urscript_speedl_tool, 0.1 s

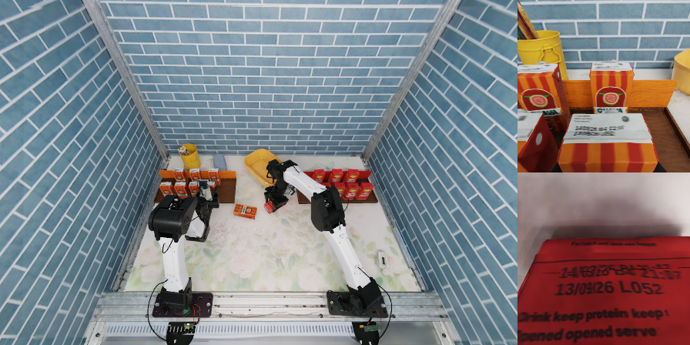R 67 873 516, -27 94 -20, 55 -2 -84, 45. L -220 816 575, 0 17 99, 100 0 0, 47. Camera 890, 1 77 64, 100 -1 0

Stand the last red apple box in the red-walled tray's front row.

speedl(in_tool([0.000, 0.000, 0.000, 0.00, 0.00, 0.00]), a=5) # right
rq_move(142) # right
speedl(in_tool([0.000, 0.000, 0.000, 0.00, 0.00, 0.00]), a=5) # left
rq_move(137) # left
